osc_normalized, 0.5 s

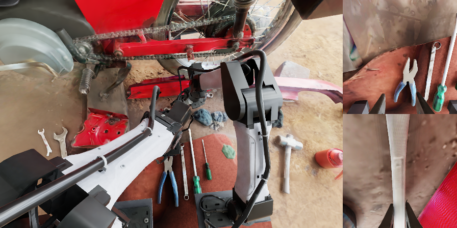R 465 -130 23, 25 0 -97, 90 36 23, 14. L 205 33 149, 8 0 -100, -1 -100 0, 37. Camera 72 43 703, 44 -9 -90, -9 -99 6

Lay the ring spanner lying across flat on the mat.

[-0.018, 0.002, 0.201, 0.001, 0.006, 0.000, 1.00, 0.000, -0.002, -0.001, -0.003, 0.003, -0.005, 0.17]
